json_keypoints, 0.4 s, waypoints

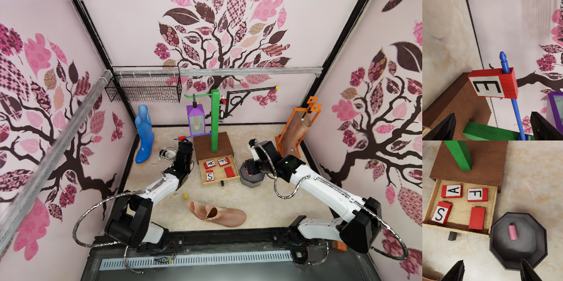R 290 -128 207, 56 24 -79, 32 -94 -5, 55. L 409 201 201, 94 9 -34, 35 -19 92, 81. Camera -137 84 911, 64 -3 -77, -4 -100 0
{"right": {"points": [222.3, -156.0, 301.9, 278.0, -92.3, 209.0, 302.1, -162.7, 205.1]}, "left": {"points": [296.1, 190.6, 242.0, 426.2, 192.1, 247.9, 390.8, 210.8, 155.0]}}

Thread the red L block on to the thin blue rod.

{"right": {"points": [274.5, -73.5, 214.0, 320.2, -22.2, 108.8, 335.8, -94.7, 106.4]}, "left": {"points": [288.0, 216.3, 264.8, 408.4, 176.9, 234.1, 374.9, 252.2, 174.6]}}
